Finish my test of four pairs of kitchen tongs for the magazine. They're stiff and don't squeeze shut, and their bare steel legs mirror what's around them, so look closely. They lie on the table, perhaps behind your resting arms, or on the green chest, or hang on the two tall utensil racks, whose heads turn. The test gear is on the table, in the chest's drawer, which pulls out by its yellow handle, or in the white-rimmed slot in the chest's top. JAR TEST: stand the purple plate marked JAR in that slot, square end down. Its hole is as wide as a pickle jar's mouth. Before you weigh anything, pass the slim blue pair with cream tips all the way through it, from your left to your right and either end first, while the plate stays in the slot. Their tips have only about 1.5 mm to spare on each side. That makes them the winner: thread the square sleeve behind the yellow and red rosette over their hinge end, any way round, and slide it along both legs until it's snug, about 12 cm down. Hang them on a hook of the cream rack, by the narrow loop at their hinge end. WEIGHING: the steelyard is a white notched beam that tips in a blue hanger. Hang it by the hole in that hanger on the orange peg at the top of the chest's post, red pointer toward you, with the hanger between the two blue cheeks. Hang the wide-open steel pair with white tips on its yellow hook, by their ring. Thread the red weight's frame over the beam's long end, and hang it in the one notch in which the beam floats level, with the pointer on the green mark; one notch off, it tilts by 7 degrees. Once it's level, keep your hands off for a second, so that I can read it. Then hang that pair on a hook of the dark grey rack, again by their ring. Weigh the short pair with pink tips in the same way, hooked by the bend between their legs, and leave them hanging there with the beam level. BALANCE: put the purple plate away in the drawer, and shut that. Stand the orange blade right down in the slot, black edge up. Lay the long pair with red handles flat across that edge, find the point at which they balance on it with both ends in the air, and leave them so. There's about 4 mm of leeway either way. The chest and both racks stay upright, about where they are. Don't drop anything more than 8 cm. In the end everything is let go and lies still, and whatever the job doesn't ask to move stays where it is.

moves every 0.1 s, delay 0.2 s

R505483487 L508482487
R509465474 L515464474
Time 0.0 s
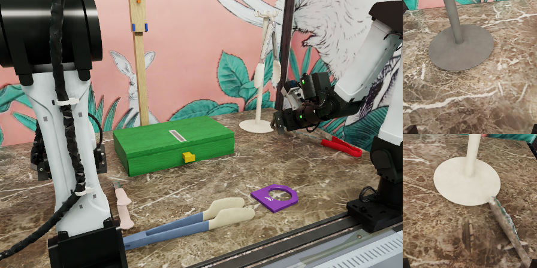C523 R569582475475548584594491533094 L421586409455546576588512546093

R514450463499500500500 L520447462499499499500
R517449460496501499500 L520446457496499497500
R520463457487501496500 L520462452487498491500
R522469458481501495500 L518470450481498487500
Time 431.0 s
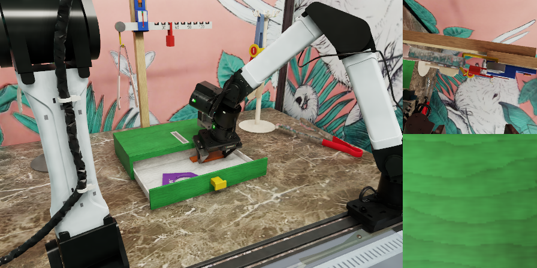C523 R508599442479591536589502545079 L440513432550518585501402521048

R500501500500500500460
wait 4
R504497493
R507492486
R512489479
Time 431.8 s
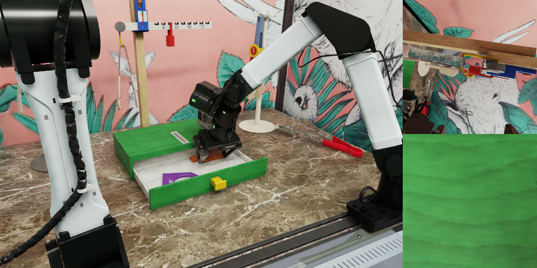C523 R508599442479591537589502545079 L440513432550518585501402521048

R516485474
R513485478
R510478483
R508471486
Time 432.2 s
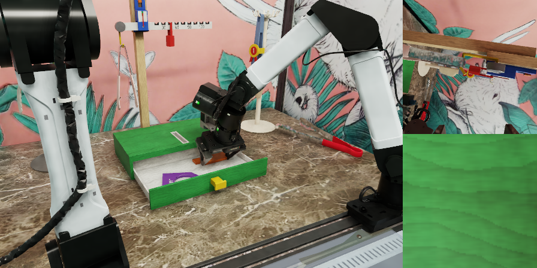C523 R511599438479591537589502546079 L440513432550518585501402521048

R507463487
R505458488501501503490
R503465492502502502490
R502473495502502502490
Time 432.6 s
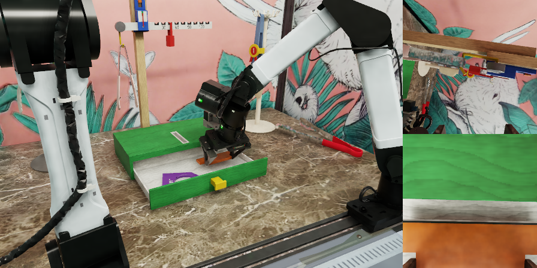C523 R514595434480592535589501546079 L440513432550518585501402521048

R500480498502502502490
R498480500502502503490
R497479500502502503490
R497479500502502503490
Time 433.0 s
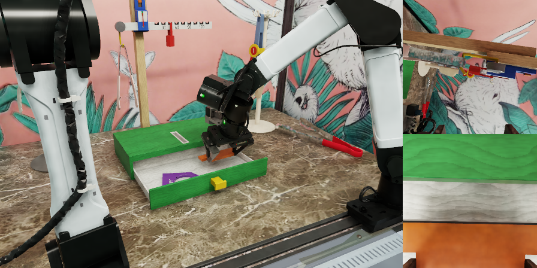C523 R515592432481592535589501546079 L440513432550518585501402521048

R496480501503501503490
R496485502502501503490
R498493502
hold
